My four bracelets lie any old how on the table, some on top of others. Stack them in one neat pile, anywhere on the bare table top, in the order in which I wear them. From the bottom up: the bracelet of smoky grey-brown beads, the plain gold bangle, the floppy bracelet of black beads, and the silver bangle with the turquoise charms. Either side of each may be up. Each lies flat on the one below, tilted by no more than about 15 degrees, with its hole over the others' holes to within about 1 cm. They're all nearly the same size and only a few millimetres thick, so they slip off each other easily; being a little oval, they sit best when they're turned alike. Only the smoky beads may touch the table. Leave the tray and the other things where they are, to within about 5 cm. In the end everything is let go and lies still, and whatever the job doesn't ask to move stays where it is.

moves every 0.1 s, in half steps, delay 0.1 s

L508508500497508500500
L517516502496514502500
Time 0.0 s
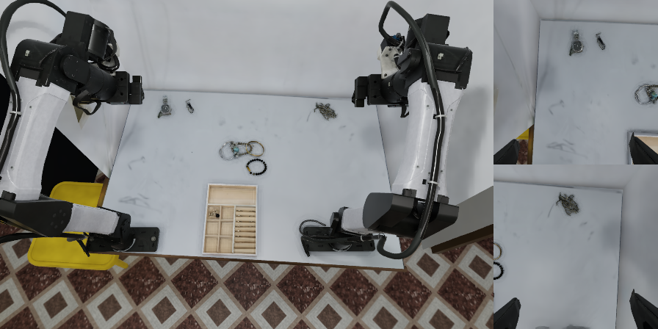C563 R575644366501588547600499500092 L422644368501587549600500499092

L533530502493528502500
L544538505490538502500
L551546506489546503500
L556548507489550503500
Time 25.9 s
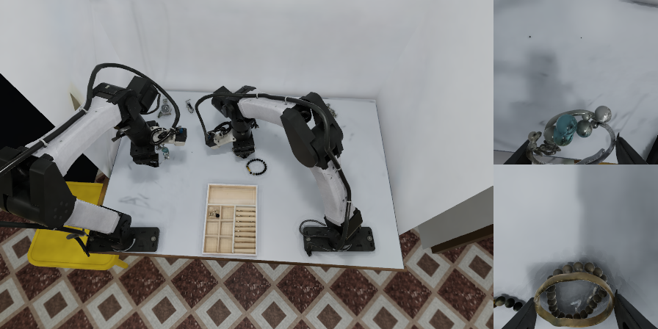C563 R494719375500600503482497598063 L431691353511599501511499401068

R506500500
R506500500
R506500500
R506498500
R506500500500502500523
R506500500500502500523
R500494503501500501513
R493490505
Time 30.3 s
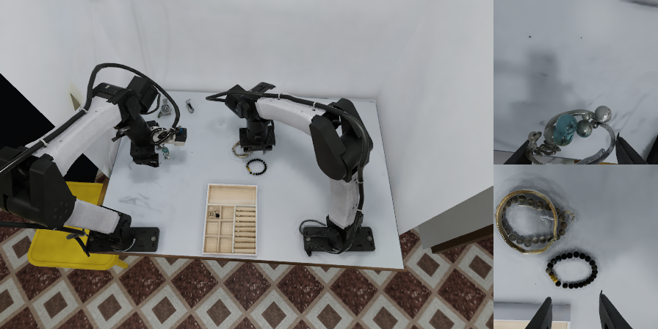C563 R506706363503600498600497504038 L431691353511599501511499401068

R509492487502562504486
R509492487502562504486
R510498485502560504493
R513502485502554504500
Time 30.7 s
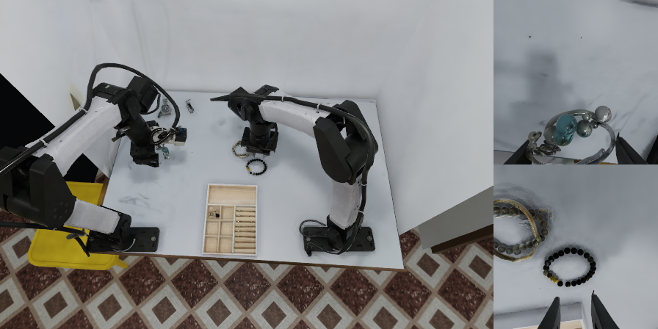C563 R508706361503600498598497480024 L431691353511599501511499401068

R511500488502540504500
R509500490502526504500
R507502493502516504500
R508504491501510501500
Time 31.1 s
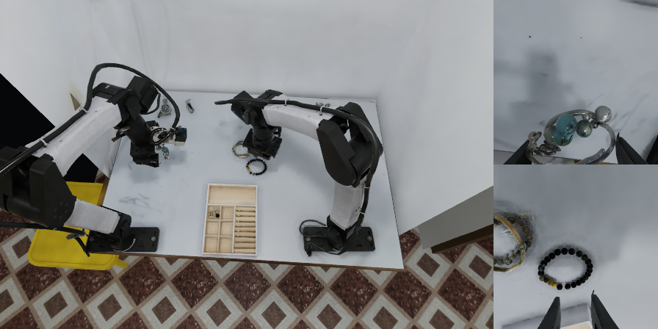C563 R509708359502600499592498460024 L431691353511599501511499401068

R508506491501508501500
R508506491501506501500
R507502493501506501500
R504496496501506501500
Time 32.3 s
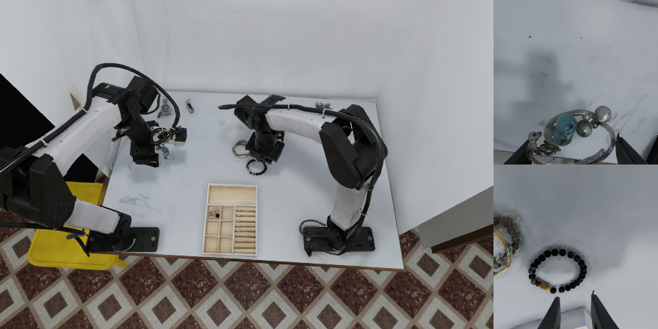C563 R511710358501600499590499457024 L431691353511599501511499401068

hold
R504512498
R508522497
R511528494499502499500
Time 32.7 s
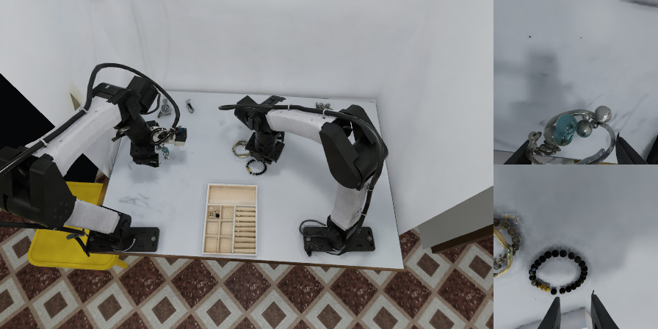C563 R511711358501600500590499457024 L431691353511599501511499401068

R511524494
R508516497
R507514498
R503516500
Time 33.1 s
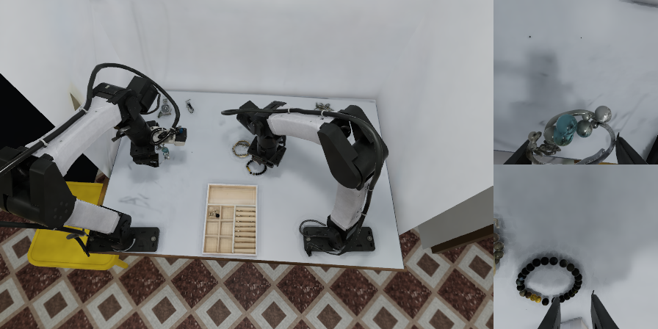C563 R512714357501600500590499456024 L431691353511599501511499401068

R503520500
R504522498
R505522497
R505518497
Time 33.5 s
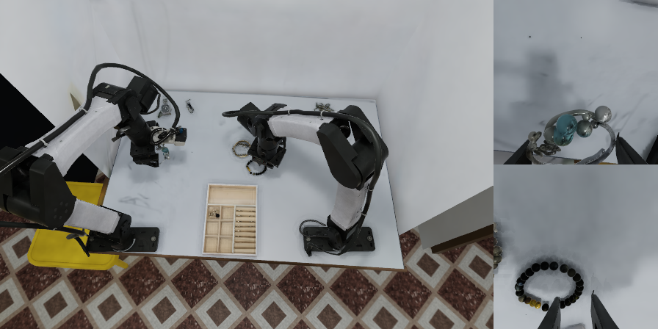C563 R512716357500600501590500456024 L431691353511599501511499401068

R505514497
R505514497
R505514497
R504512498
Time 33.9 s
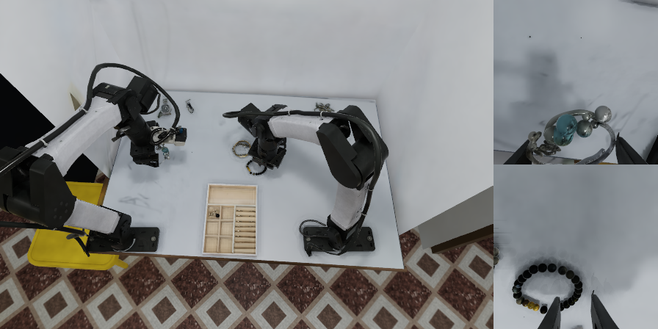C563 R512716357500600501590500456024 L431691353511599501511499401068

R503512497
R501508499
R501504499
hold
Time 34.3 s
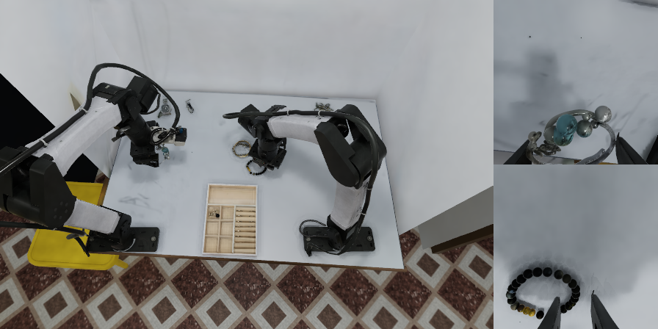C563 R513718357501600499590499456024 L431691353511599501511499401068

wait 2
R500506500
R499512499
R499512499
R501512496
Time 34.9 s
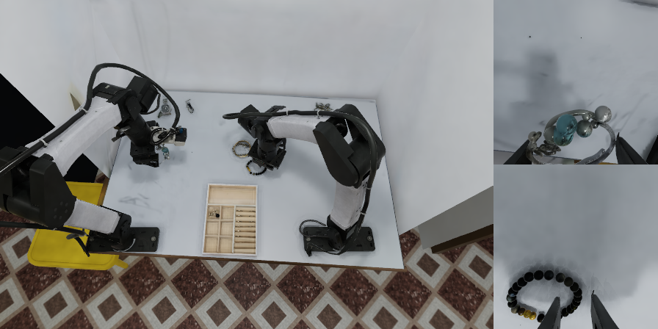C563 R513719357501600500590499456024 L431691353511599501511499401068

R500512497
R500510497
R500506497
R500502497
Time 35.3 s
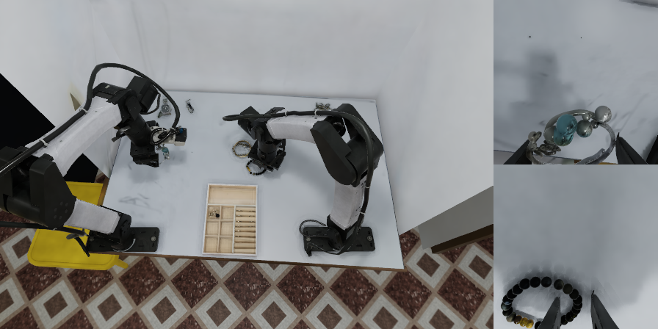C563 R513720357501600499590499456024 L431691353511599501511499401068

hold
hold
R500502497500500500483
R500502497500500500483
R500500497500500500494
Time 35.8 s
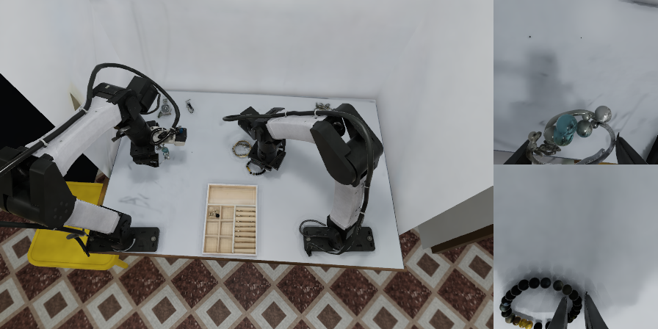C563 R513721357501600499590499456013 L431691353511599501511499401068

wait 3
R500492500
R500484500
R493464502
R485446508
R463418523506500505500
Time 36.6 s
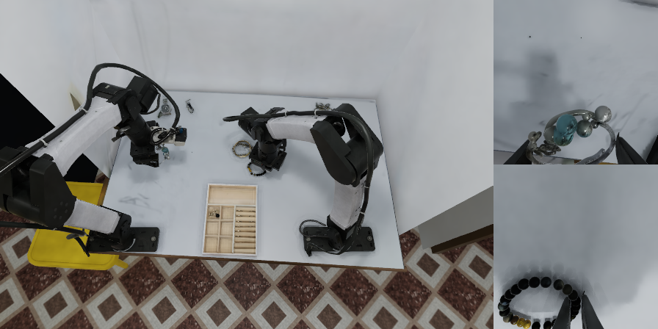C563 R514720355503600497590496456008 L431691353511599501511499401068

R447400536509502508500
R441388539509488508500
R447384538508478509500
R445414553506466508500
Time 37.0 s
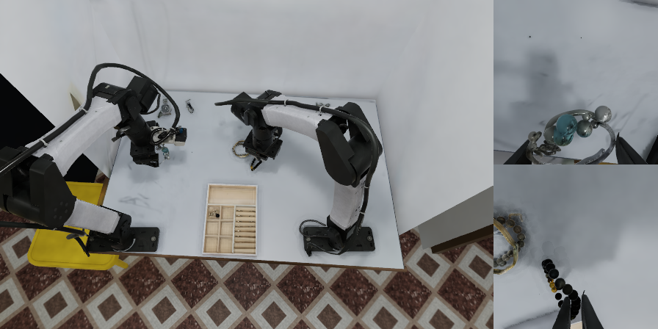C563 R509706359503600497590496457008 L431691353511599501511499401068

R441446563505458507500
R452472554503460503500
R460486545501464501500
R463488542503468503500
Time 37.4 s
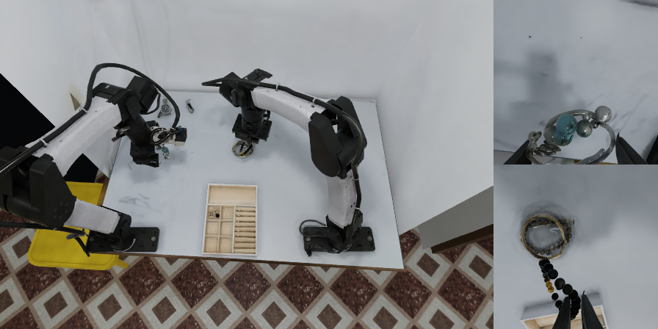C563 R501699367502600498596498473008 L431691353511599501511499401068

R466490542504472504500
R472492534503476503500
R478490528503482503500
R480494522503488503500
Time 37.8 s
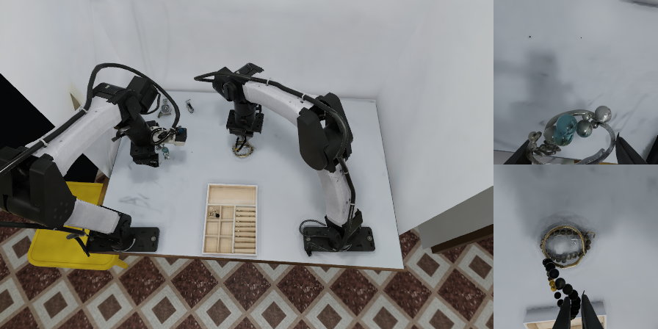C563 R496700373502600499599498485008 L431691353511599501511499401068

R485496516503492503500
R488500513503494503500
R487500515
R487500515
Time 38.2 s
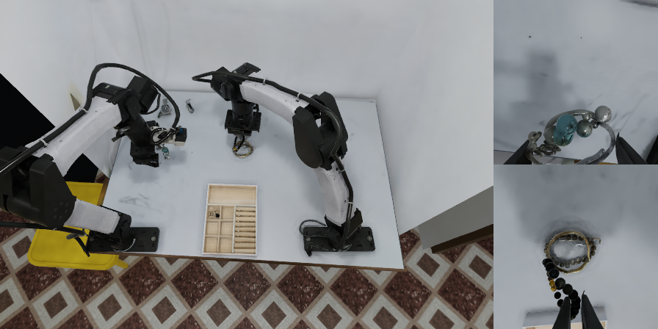C563 R495701374502600498599498488008 L431691353511599501511499401068

R485500516
R487494515504498504500
R487488515504498504500
R487486515504498504500
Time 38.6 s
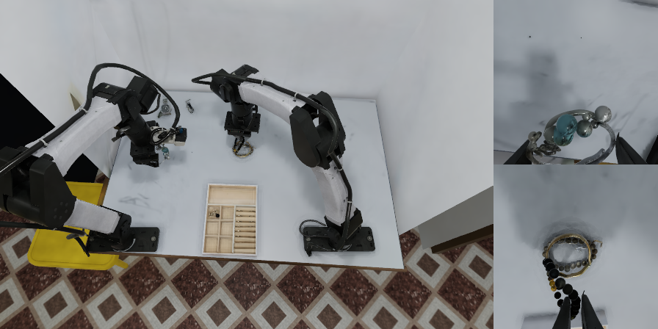C563 R495703374503600497599497488008 L431691353511599501511499401068

R488486513504498504500
R491486510504498504500
R491486510504498504500
R492488509
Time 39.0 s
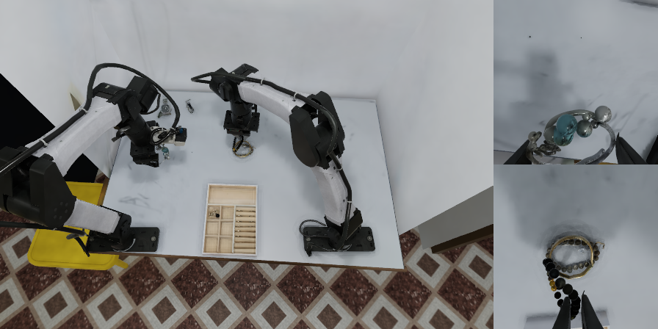C563 R494703375502600498599498488008 L431691353511599501511499401068

R495492506
R499496501
hold
hold
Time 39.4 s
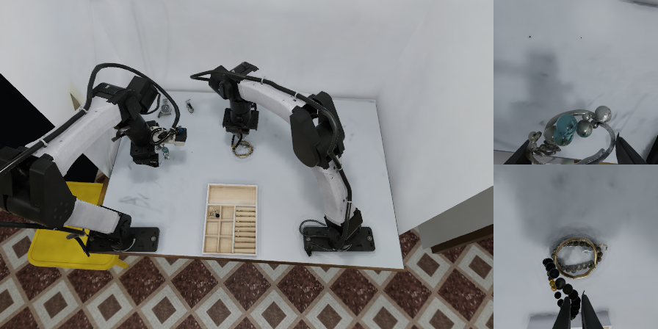C563 R494702376501600499599499489008 L431691353511599501511499401068

R500506497
R498512496
R497518495
R500522492
R504528487
R506532487496500496500
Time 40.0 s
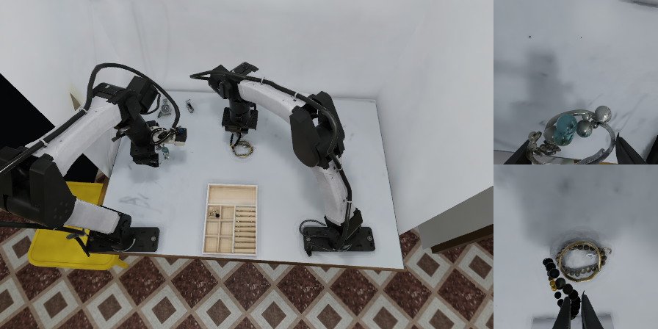C563 R493702377499600501599501489008 L431691353511599501511499401068

R506528487496500496500
R506524487496500496500
R506522487496500496500
R506520487496500496500
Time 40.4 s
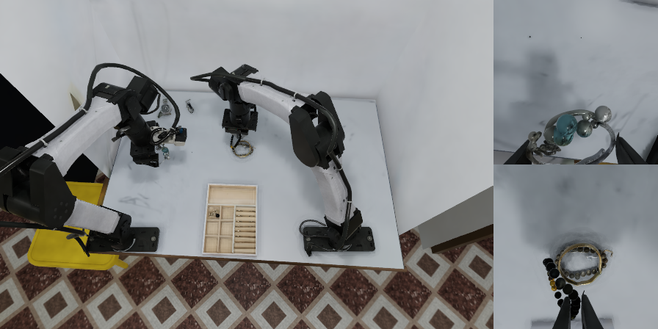C563 R493704377499600501599501489008 L431691353511599501511499401068

R506520487496500496500
R506520487496500496500
R505514488
R501508493
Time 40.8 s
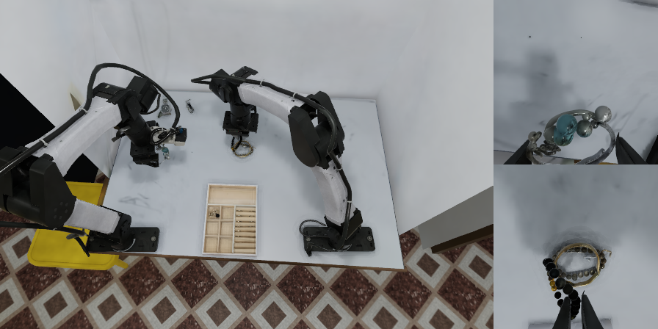C563 R493705376501600500599499489008 L431691353511599501511499401068

R498504496
hold
hold
hold
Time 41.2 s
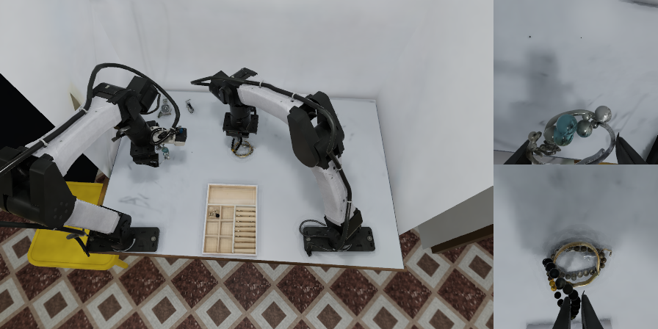C563 R493706376501600499599499490008 L431691353511599501511499401068

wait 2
R506502500
R510504501
R514506502
R512500505
R509492505
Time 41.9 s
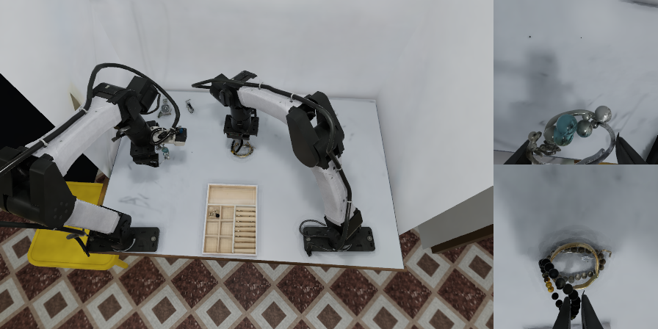C563 R494708375502600498599498490008 L431691353511599501511499401068

R506488505
R505488507
R505486507
R505486507
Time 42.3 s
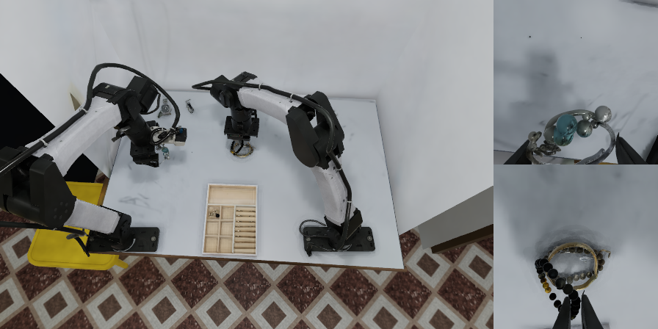C563 R495709374502600498599498490008 L431691353511599501511499401068

R503486505
R503486505
R502486504
R500486503
R500488503
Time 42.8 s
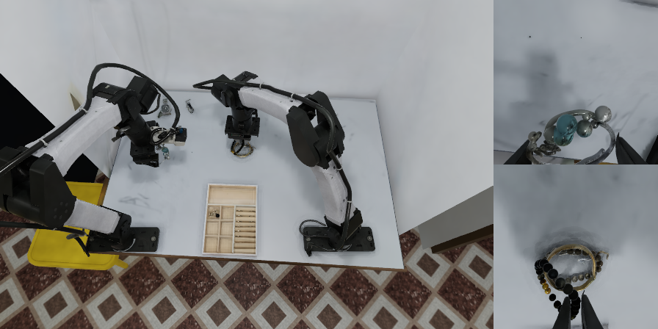C563 R495709375502600498599498490008 L431691353511599501511499401068

R499490501
R499494501
hold
hold
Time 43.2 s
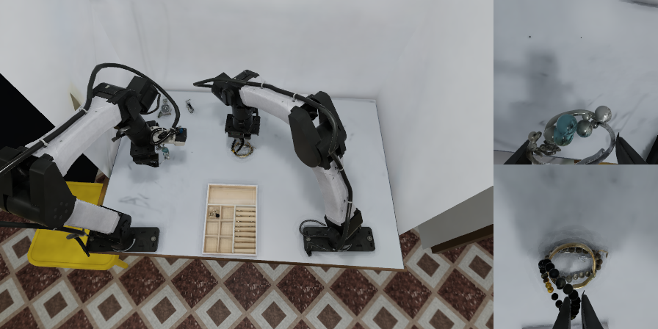C563 R495707375501600499599499490008 L431691353511599501511499401068

hold
R506504500
R510506498
R513508498
R508504500
R504502501
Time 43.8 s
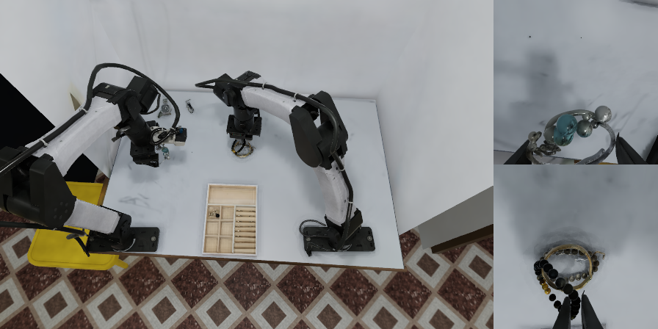C563 R496708375501600499599499490008 L431691353511599501511499401068

hold
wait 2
R504506498
R510510498
R513510498
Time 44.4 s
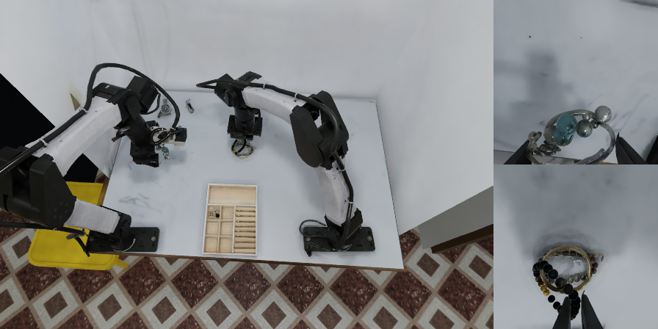C563 R497709375501600499599499490008 L431691353511599501511499401068

R508506500
hold
hold
hold
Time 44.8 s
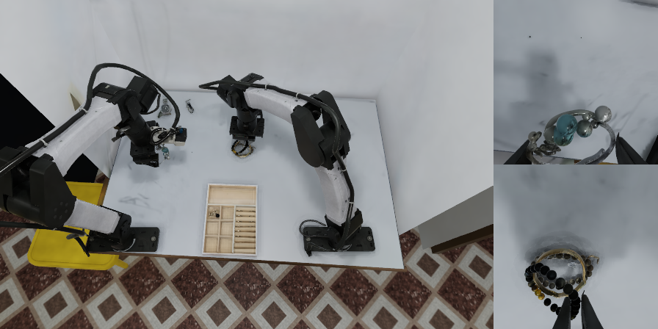C563 R498710375501600499599499490008 L431691353511599501511499401068

R501506499
R507510498
R510514498
R508512500
R504506498
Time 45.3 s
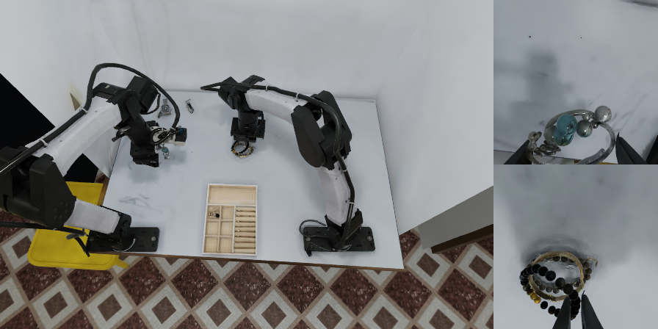C563 R499712375501600499599499490008 L431691353511599501511499401068

hold
hold
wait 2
R503508500
R506514500
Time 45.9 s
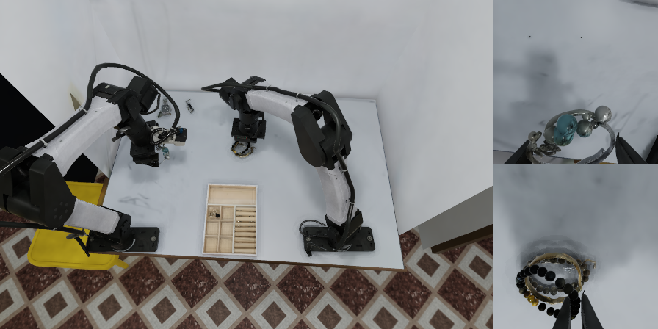C563 R499712375501600499599499490008 L431691353511599501511499401068

R507518498
R508516500
R506514500
R506516500
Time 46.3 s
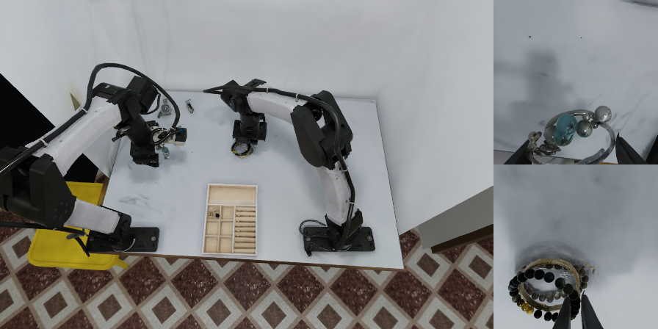C563 R500715375501600499599499490008 L431691353511599501511499401068

R507516498
R507512498
R504506498
hold
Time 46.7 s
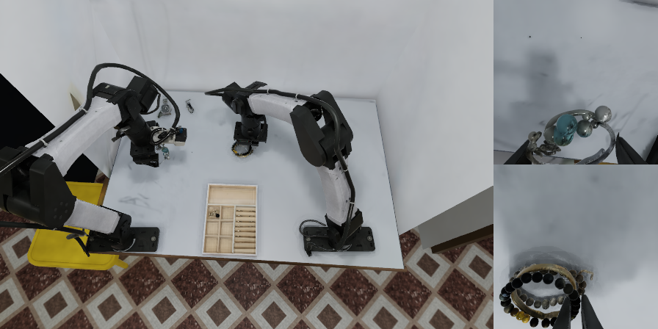C563 R501716374501600499599499490008 L431691353511599501511499401068

hold
hold
R500502500500500500529
R500502500500500500529
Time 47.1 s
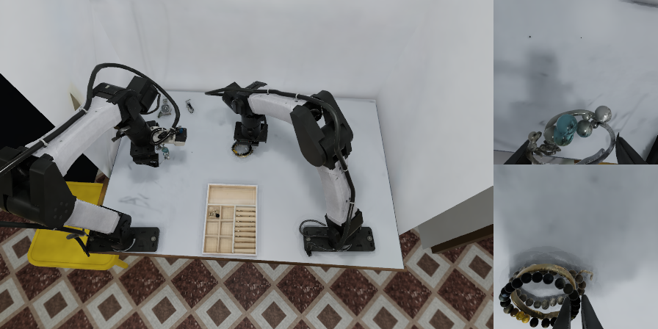C563 R501716374501600499599499490014 L431691353511599501511499401068

R500502500499500499515
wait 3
R500494500
R499486501
R498474506
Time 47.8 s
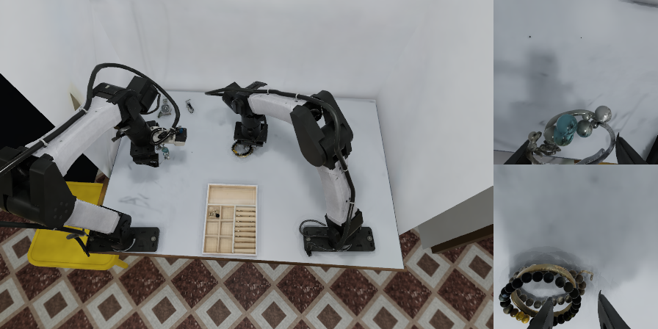C563 R501716374501600499599499490036 L431691353511599501511499401068

R494462510
R494444510
R498430509504500504500
R505412507506500505500 L516502506500504500500
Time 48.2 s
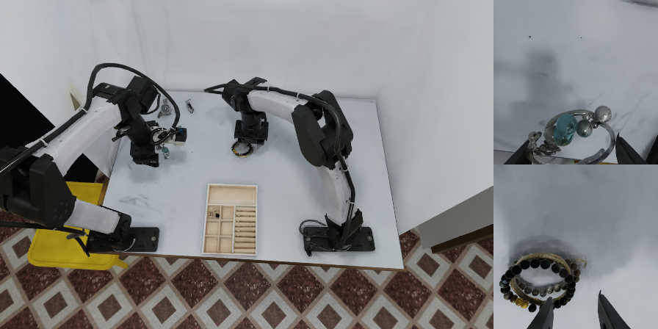C563 R502712373503600496599496490036 L431691353511599501511499401068

R513402506507500507500 L532504512497506500500
R514406505509500508500 L539506516496506502500
R531422498507500507500 L558504525497510503500
R549438490506500505500 L571504531497512503500
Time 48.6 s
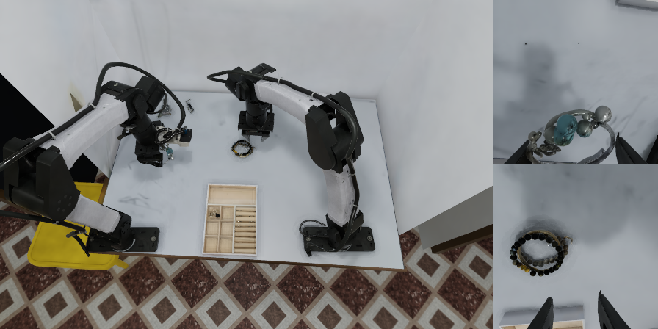C563 R506699373502600497599497489036 L435693354510599497508496400068

R563446484 L580506536497514503500
R576468472 L580508536496514504500
R579488466 L580508536496516504500
R581500463 L580508536498518506500
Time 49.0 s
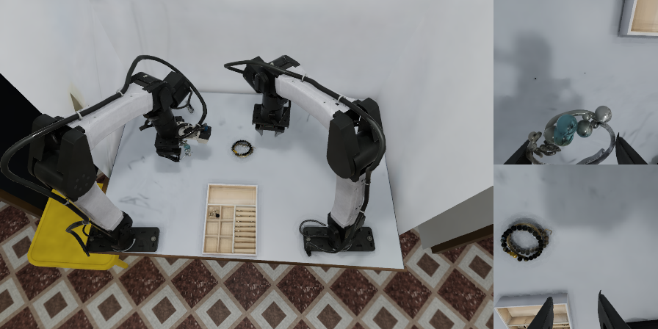C563 R516691370500600500599500488036 L447695360507599493499493400068

R556502473 L555504525498512506500
R554502478 L555504525499512504500
R561504477 L563504529498514506500
R575504470 L577510534498518506500
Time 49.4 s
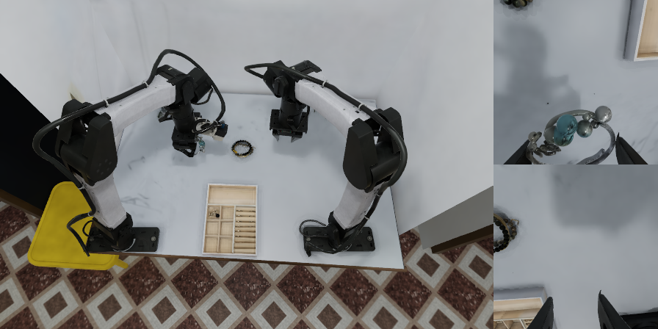C563 R528691365501600499599499488036 L457696364504599489491489401068

R553500480 L558510522498514506500
R550500480501494501500 L557512524499514504500
R557504478500494500500 L565508529499516507500
R566504473 L579514535499520507500
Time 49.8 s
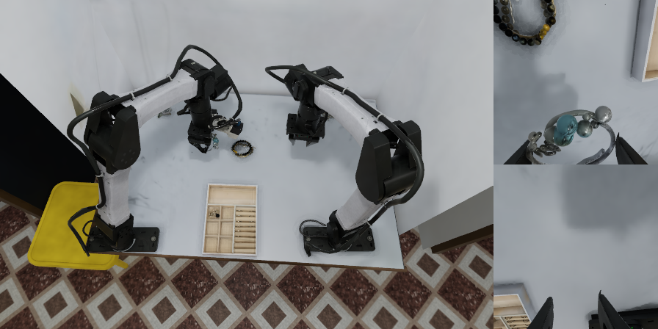C563 R539690361501600499599499487036 L467698369501599486485486402068

R546502482 L558516522500516506500
R528504487500494500500 L548520518500514503500
R519506490497494500500 L541516517500510503500
R519506490 L544520520503510503500
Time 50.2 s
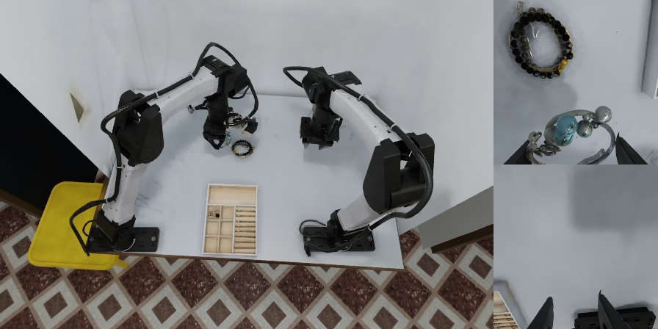C563 R546690359500600500599500488036 L476700372497599483480483404068

R516506491 L538524512500510503500
R512504489 L533518508500510503500
R509504490 L526514507500508503500
R505504491 L523514504501508501500
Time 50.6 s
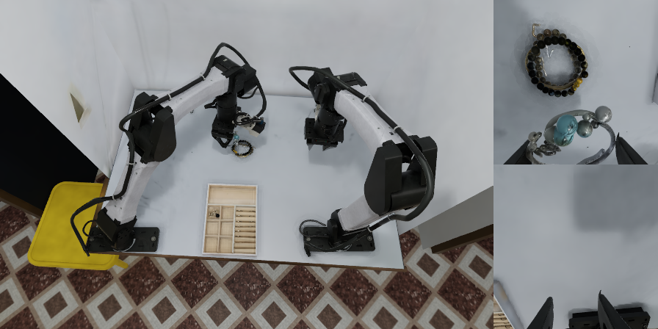C563 R549690358500600500599500489036 L482703375496598483477483404068

R502506491 L520516505501506501500
R501506493 L519516503501506501500
R501506493 L520516502
R500504494 L518516500
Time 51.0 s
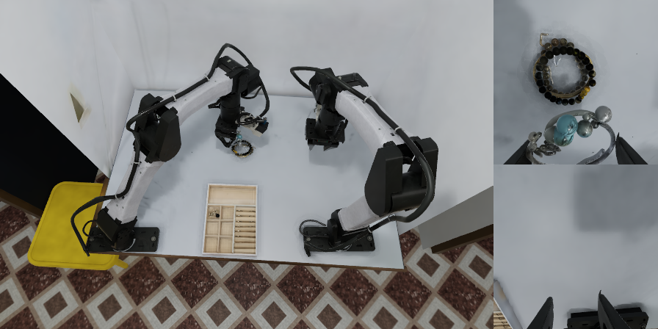C563 R549690358500600500599500489036 L484705376497599483476483404068

R500506494 L516512501
R501504496 L511510499
R500502497 L508508497
L508506497
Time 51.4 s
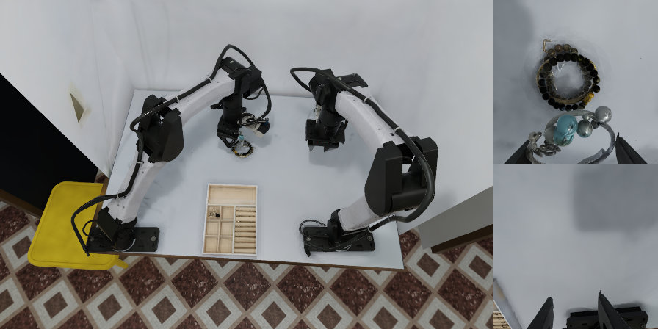C563 R550691357501600499599499489036 L485706377496599483475483405068

L508506497
L508506497
L505506497
L501504499
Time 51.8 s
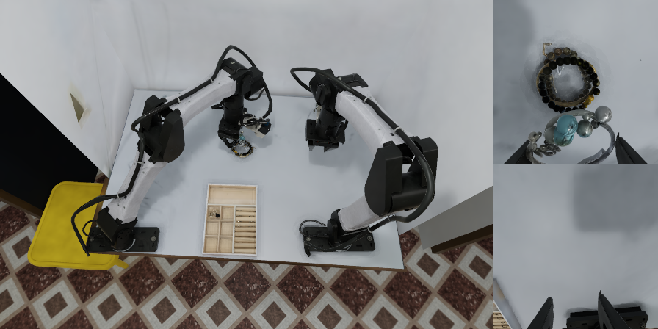C563 R550691357501600499599499489036 L486707376496599484474483405067

hold
hold
hold
L513506498
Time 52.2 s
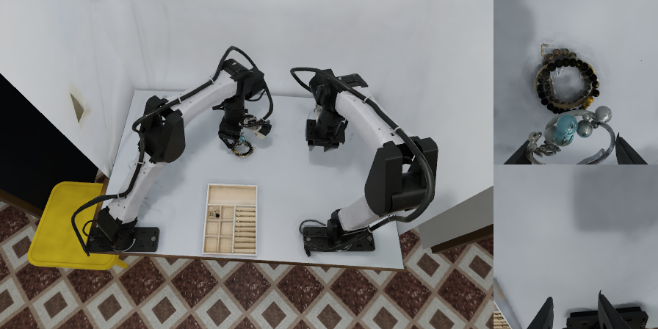C563 R550691357501600499599499489036 L486707376495599484474483405067

L524512494
L528514490
L523514489
L514506494
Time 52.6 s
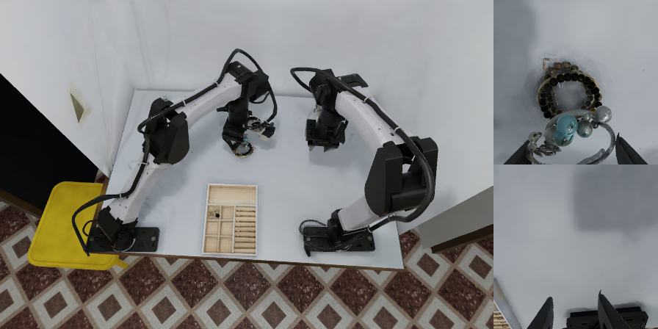C563 R550691357501600499599499489036 L490709376495599484472484405067

L508506497
L508510497
L510514495
L511518497
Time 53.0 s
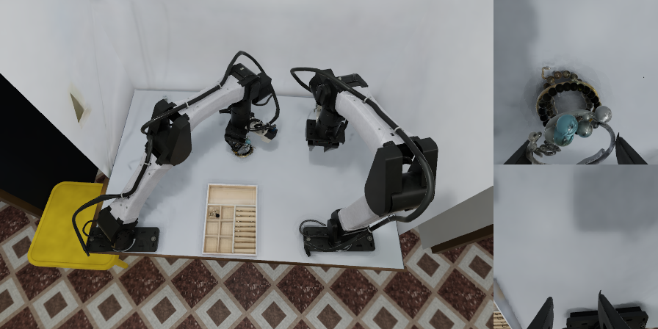C563 R550691357501600499599499489036 L491710375495599484472483405067

L510518495
L507514498
L504510498
L503506497
